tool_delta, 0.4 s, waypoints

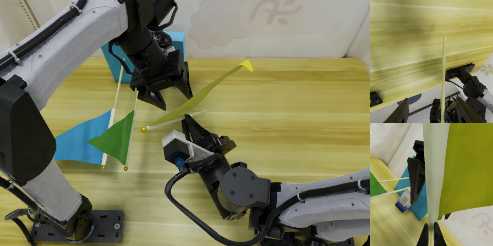R -3 532 262, -44 -1 90, 72 -60 35, 5. L -26 534 312, 42 87 -27, 91 -42 8, 56. Camera 720, -1 90 44, 100 2 0

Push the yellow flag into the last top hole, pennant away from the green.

R538490510504506498495 L499500500501500500501
